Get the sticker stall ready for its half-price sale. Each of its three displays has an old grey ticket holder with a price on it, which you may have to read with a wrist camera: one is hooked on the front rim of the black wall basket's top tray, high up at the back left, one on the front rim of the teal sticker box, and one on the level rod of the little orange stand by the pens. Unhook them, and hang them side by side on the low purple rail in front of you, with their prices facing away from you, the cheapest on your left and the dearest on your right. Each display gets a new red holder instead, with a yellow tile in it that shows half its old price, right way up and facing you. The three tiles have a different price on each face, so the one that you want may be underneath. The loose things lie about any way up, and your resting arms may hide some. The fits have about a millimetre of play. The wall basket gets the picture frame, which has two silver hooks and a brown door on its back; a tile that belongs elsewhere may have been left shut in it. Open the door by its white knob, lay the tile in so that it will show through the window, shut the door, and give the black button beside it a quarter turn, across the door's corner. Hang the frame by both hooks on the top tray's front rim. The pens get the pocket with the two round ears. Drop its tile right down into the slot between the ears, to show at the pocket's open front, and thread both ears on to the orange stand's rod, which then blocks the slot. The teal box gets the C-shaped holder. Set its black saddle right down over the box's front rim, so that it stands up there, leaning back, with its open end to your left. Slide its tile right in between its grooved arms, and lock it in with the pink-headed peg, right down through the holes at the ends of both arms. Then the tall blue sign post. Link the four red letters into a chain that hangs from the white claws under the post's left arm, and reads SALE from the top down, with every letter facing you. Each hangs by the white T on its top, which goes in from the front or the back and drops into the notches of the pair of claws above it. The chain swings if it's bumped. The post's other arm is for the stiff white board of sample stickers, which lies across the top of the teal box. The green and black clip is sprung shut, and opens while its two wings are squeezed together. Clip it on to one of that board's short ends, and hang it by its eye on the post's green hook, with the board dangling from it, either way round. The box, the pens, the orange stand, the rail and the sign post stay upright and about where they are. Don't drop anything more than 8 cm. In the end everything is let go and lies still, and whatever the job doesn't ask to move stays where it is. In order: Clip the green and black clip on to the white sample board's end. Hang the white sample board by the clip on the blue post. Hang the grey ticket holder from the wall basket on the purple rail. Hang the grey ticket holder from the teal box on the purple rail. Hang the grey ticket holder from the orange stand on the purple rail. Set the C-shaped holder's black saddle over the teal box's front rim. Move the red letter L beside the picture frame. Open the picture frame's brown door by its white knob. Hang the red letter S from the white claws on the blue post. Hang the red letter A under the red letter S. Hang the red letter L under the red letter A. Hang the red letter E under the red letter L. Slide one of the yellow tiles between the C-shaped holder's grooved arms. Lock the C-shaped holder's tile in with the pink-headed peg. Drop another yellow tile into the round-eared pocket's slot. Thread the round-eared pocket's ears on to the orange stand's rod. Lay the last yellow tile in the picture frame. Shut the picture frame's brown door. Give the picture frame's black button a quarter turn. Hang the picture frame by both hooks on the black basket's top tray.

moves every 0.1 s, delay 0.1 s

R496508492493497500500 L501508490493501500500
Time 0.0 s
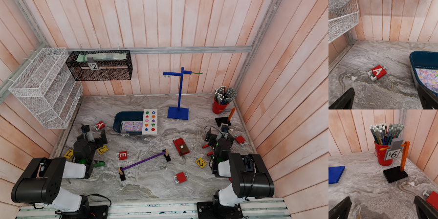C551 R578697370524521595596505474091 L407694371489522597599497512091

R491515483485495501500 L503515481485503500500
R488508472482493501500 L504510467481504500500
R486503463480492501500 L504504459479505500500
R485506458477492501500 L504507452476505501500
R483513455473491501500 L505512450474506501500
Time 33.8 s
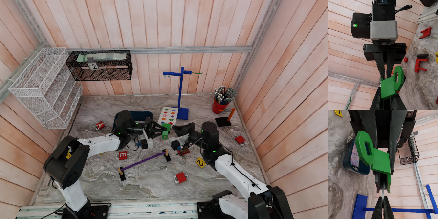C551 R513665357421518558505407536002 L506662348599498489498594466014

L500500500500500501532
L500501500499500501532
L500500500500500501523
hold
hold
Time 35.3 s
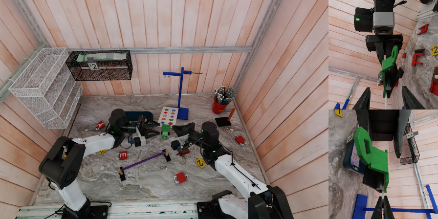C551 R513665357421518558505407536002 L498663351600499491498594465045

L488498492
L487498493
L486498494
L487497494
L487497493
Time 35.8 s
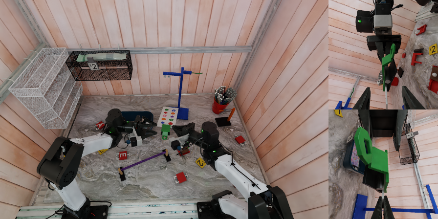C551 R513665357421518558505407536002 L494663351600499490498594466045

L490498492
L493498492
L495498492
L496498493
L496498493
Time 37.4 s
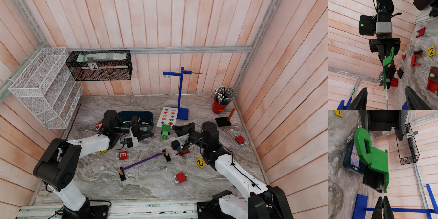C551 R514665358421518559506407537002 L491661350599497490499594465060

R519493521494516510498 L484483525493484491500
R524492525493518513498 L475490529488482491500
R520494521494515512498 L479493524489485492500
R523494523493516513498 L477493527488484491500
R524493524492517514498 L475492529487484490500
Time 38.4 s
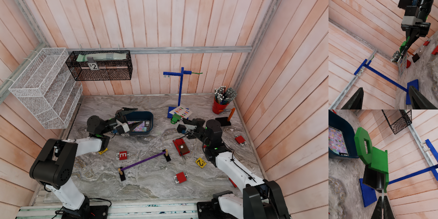C551 R529668372445519581542422547002 L473654367593482530532580449065

R523481524496517513498 L472493530486483490500
R519482521498514511498 L476494525489485492500
R522486523496516512498 L472492527488483491500
R524490523494517513498 L470492528486482491500
R520489520495514511498 L475495524488485492500
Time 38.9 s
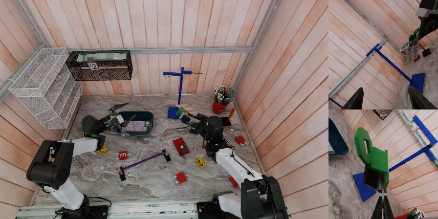C551 R534666377455519587556430544002 L464652375586479546546570446065

R522487521495515512498 L472496526487483492500
R524488523494517514498 L469497529485482491500
R520490519495514511498 L475498524488485492500
R522491520494516512498 L471495526488483491500
R524492521493517513498 L469494529487482491500
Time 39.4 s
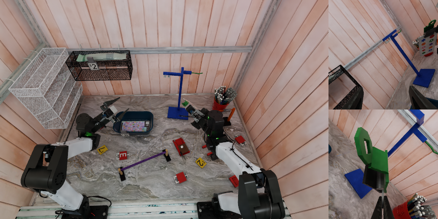C551 R542665384468522592572442538002 L453650383573480565563556447065

R527490526492520515498 L462491533485479490500
R530490527491521516498 L458486535485477489500
R530492526490522516498 L458485534485477488500
R531493525490522516498 L458487533485477488500
R531495525490522516498 L457489533484477488500
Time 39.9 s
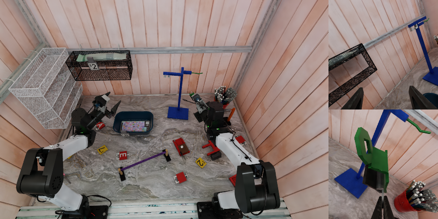C551 R550663393484528594586458528002 L441647392555485582580539454065

R531496524489522516498 L457490532484476489500
R530495523489522516498 L458488531484477489500
R528494523490521515498 L459488529485477489500
R527493523491520514498 L461486528486479490500
R527493523491519514498 L462486527486480490500
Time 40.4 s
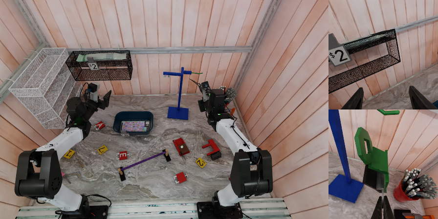C551 R559661404501540592597478508002 L425642404528497596595519473065

R527495523490520514498 L464487528486481491500
R527495522489520515498 L464491529485481491500
R517492523493516512498 L466498532484482491500
R508491521496511509498 L468504531484483492500
R502494515498508505498 L475509525487487494500
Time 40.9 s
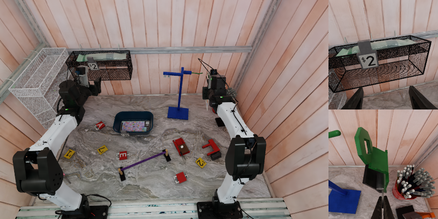C551 R566657414511548587599492492002 L414631412510505599599507490065

R498497508498505503498 L481509522490490496500
R495498504499504501498 L486508522492492497500
R491498503500503501498 L488504523494494498500
R490496504 L490502520496495498500
R494495504 L492504515497496499500
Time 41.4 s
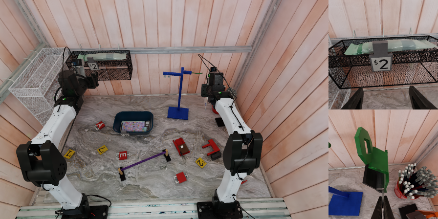C551 R564658416512551585599495489002 L408631419501514599600500499065

R496494504502503500498 L494505514498497500500
R496494505502503500498 L496506515
R493495505502503500498 L496505517
R491495505 L496505518
R492495505 L497504517
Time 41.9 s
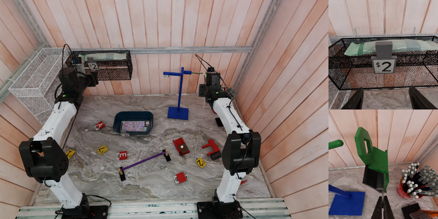C551 R562659417513552585599495488002 L407631422499517599600499501065

R495494505 L497503515
R498493505502502500498 L497503512
R500493505502502500498 L497502510
R501492504502502500498 L497502509
R501493504502502500498 L498502509
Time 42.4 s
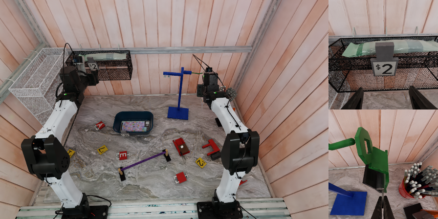C551 R560659417512552585599495488002 L407632424499517599600499501065

R500493504 L497502508
R500494503 L498503507
R500497502 L499501504
L500498502
L501496501
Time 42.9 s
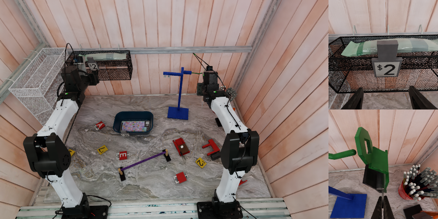C551 R560657418514550585599495487002 L406634426498518598600499503065

L501496500
L501497500
L501498500
L501498500
L501498500
hold
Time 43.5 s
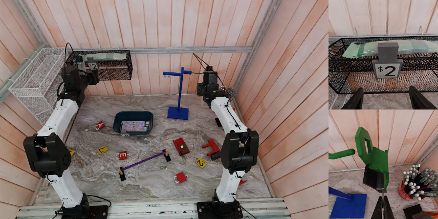C551 R560657418514550585599495486002 L406633426497517598600499503065

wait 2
R499499499
R498499498502499500498
R498499498
R499499498
R500499498
R500499498
R500499498
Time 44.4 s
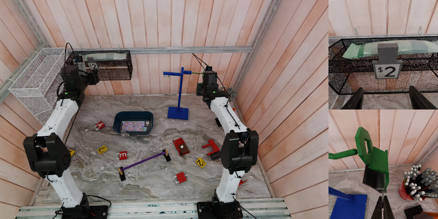C551 R560658418514550585599495487002 L406633427497517599600500503065

R500497498
R500494498
R500492498
R500492498
R500494499
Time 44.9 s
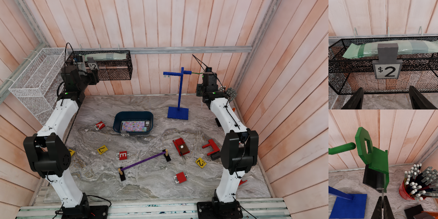C551 R560658418514549586599496487002 L406633427497517599600500503065

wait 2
R500503500
R500503500
R500502500
R500503500
R500503500
R500502500
R501502500
R500503500
R500502500
R500502500
R500502500
R500502500
R500502500
R499503500
R498503500
R497504501
R496504501
R495504501
R495504501
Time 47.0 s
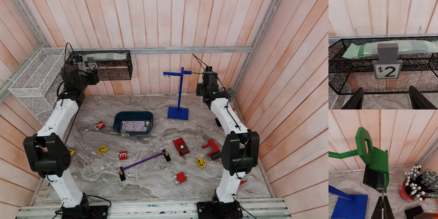C551 R559657418513549586599496488002 L406633427497517599600500503066

R495504502
R496504502
R496505502
R495506502
R495506503
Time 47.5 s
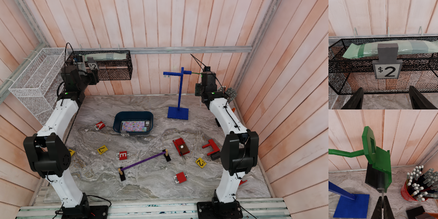C551 R557657417512549587599496489002 L406633427497517599600500503066

R495507503
R495508504
R495508504
R495509504
R495510505
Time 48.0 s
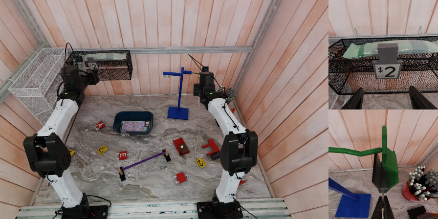C551 R554657417512548587599495489002 L406633427497517599600500503066

R495511505
R494511506
R496510505
R497509505
R497508505
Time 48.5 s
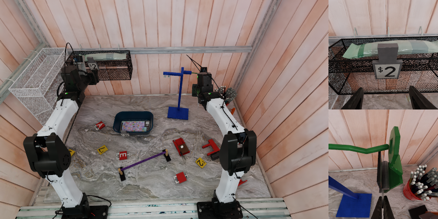C551 R553658417513549586599495488002 L406633427497517599600500503066

R497507505
R497507505
R497507504
R499503503
hold
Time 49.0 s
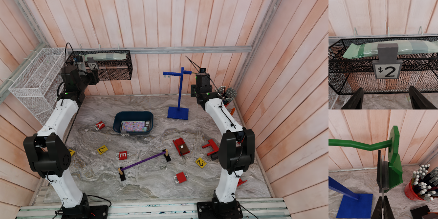C551 R552660418513549586599495488002 L406633427497517599600500503066

R503499501
R502499501
R502499500
R502499500
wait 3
R504498500
R508497500500501500498
R509496500
